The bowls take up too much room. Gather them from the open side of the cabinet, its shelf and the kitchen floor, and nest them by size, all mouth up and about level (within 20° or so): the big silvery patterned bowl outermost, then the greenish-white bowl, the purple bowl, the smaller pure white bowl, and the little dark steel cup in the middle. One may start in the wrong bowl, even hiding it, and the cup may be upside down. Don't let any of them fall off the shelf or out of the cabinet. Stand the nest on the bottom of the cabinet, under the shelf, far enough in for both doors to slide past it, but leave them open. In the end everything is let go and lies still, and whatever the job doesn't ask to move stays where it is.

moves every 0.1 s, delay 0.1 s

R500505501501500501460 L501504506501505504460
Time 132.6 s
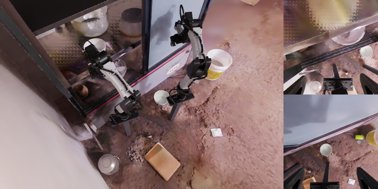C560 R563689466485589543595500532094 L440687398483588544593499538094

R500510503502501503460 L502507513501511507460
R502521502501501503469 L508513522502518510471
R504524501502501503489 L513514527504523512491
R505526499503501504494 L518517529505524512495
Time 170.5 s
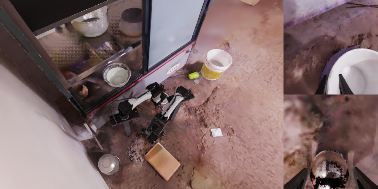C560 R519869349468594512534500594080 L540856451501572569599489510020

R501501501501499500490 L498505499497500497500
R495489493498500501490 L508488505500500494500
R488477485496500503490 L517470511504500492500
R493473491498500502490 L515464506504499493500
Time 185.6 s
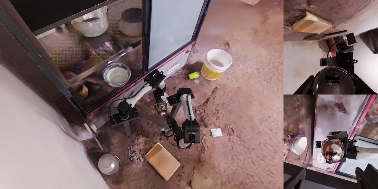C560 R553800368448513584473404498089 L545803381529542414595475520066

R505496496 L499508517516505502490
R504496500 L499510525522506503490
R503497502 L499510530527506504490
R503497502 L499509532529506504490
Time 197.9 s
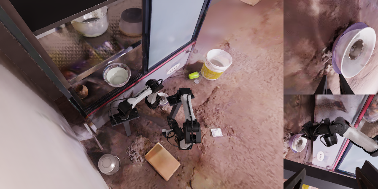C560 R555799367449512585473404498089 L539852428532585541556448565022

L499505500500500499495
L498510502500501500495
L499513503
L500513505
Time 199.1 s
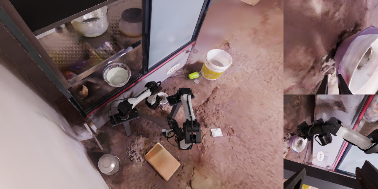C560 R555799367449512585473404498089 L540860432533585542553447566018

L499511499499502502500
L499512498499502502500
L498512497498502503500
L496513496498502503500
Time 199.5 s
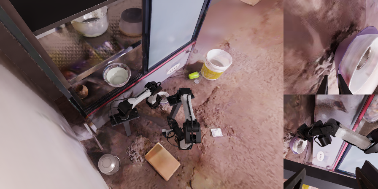C560 R555799367449512585473404498089 L543860434535583544552444565018

L494513494497502504500
L492513492497502504500
L490513490497502504482
L490513489496502505482
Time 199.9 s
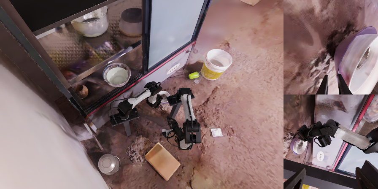C560 R555799367449512585473404498089 L545860436536582545551443564011

L489514487496502505495
L489514487496502505500
L488514487496502505500
L488514487496502505500
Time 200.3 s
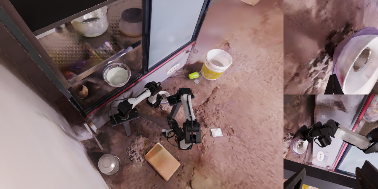C560 R555799367449512585473404498089 L545859437536582545551442564001

L489514487496502505500
L489514487496502505500
L489514487496502505500
L488514487496502505500
L488514487496502505500
L489514487496502505500
L489514487496502505500
L489514487496502505500
L488514487496502505500
L489514487496502505500
L497495494498501503500
L504477502500501500500
L503469500500501501500
L506463500500502501500
L512472507501502500500
L518479514503502498500
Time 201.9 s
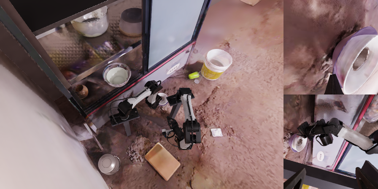C560 R555799367449512585473404498089 L539858431531586540554450567001

L520485515504502497500
L519488515503502498500
L517491513503502498500
L515492511503502498500
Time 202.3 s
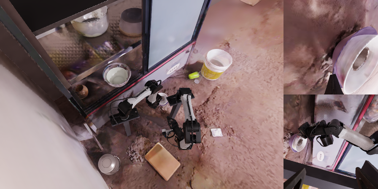C560 R555799367449512585473404498089 L540857432530587539555451568001

L514494510503502498500
L514497510503502498500
L513499510503502498500
L511499508503502498522
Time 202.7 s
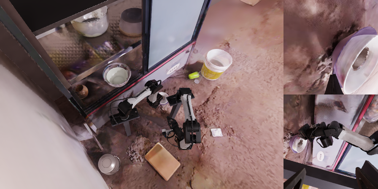C560 R555799367449512585473404498089 L542857434531587540554450567000

L508500505502502499522
L507499504502502499516
L506499503
L505499502
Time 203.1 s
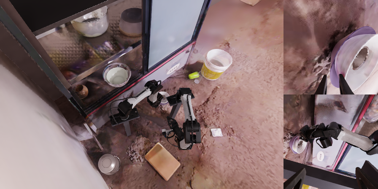C560 R555799367449512585473404498089 L543858435531586540554449567021

L505499502
L505499502
L505498501
L504498501
L504498501
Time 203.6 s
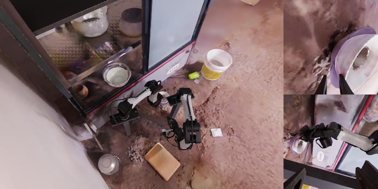C560 R555799367449512585473404498089 L543858435531586541554449567021

L503498502
L503498501
L503498501
L502498501
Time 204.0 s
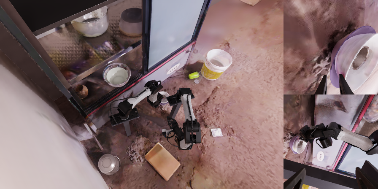C560 R555799367449512585473404498089 L544858435532586541555449566021

L501498502
L501498502
L502498501
L502498501
L501498501
L501499501
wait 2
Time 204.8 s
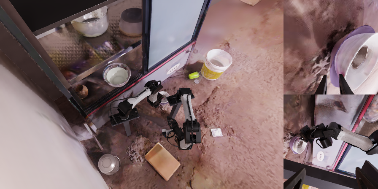C560 R555799367449512585473404498089 L544858436532585541555448566021

hold
L500503501
L500507502
L501512501
L500516499499500501500
L498516498
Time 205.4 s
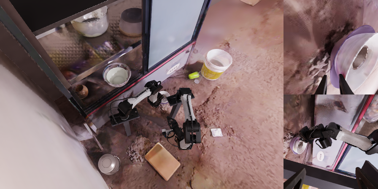C560 R555799367449512585473404498089 L545859437533584542554446565021

L497515498
L497511497498500502500
L496510496498500503500
L495508495497500503478
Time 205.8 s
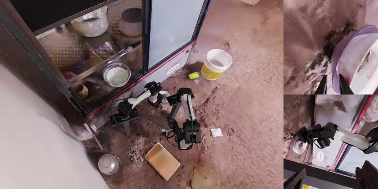C560 R555799367449512585473404498089 L546861438534583543553445564021

L494508495497500503478
L493508494497500503493
L492509492496500504500
L492509491496500504500
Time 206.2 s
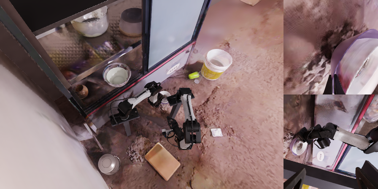C560 R555799367449512585473404498089 L547861439535583544553444564003

L492509492497500504500
L491509492497500504498
L491509492497500503498
R495501496495499502495 L499496500499500501498
R490501493490498504495 L506484506502500499498
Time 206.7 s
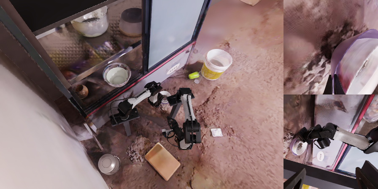C560 R555799367449512585473404498089 L547861439535583544553444564003

R486503489485498505490 L513473512504500496498
R487501488486498505490 L513472513504500496498
R481497485481497509490 L517462518506500494498
R476495485477497512490 L522452523508499492498
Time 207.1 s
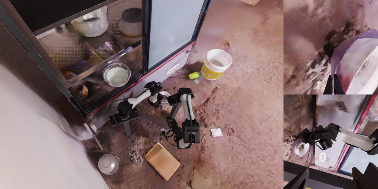C560 R553800368450516585475403504076 L546860438534584542553445565003

R469487490475498516490 L522439524509499491498
R474490489479498513490 L527441529510499490498
R482495487484497510490 L532444535512499488498
R489501485488496507490 L538449539513499487498
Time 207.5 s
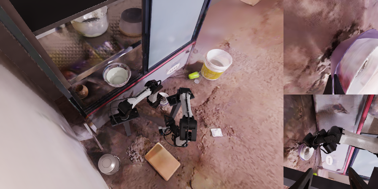C560 R547797368449523583485403518062 L542857434531587539555450567003

R482493490485497510490 L534438536513498486498
R483491491487498509494 L533440535513498487498
R486491490488497507500 L534441537513498486498
R489497486490497506500 L539447541515498485498
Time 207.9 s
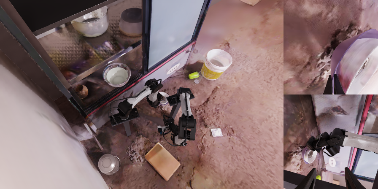C560 R545796369448526581489403524051 L542854433530587539556451567003

R492498487492497505500 L536450539514498486498
R485491491488498508500 L530438533513498487498
R485491491489498507500 L530438533513497487498
R487491492490498506500 L531443534513498487498
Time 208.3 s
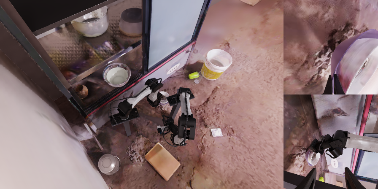C560 R543795368447528580492404528051 L542851433531587539556451567003

R484491494488499508500 L528440533513497486498
R481488498487500509500 L519438525511496488498
R477483500485501511500 L510431517508496491498
R474482498483501513500 L509428517508495492498
